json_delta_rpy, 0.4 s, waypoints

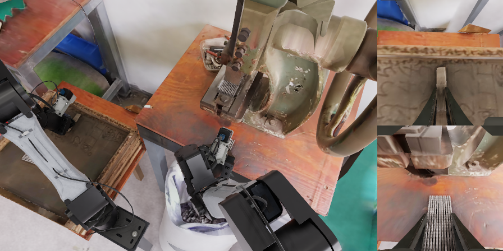R 304 31 13, 86 1 -52, 2 -100 1, 45. L 217 567 -114, 49 -1 -87, 2 -100 2, 16. Camera -19 -27 726, 43 22 -87, 45 -89 0

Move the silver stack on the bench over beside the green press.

{"right": {"position": {"x": 6.3, "y": 3.3, "z": 1.6}, "rotation": {"roll": 0.4, "pitch": -0.9, "yaw": -0.9}, "grip": 0.38}, "left": {"position": {"x": 1.6, "y": 0.4, "z": 0.6}, "rotation": {"roll": 0.4, "pitch": -0.2, "yaw": -0.3}, "grip": 0.01}}
